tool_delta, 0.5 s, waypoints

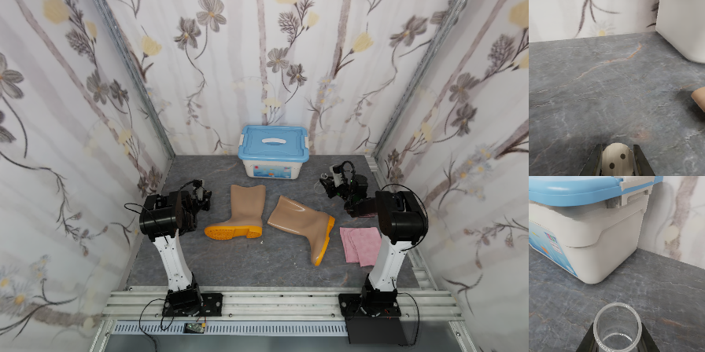R 276 782 630, -51 27 81, 85 1 53, 31. L -282 850 602, 26 36 89, 96 -2 -27, 25. Camera 882, -1 77 64, 100 1 0

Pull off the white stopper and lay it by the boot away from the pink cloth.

R484498502497499501489 L494498504503500501475
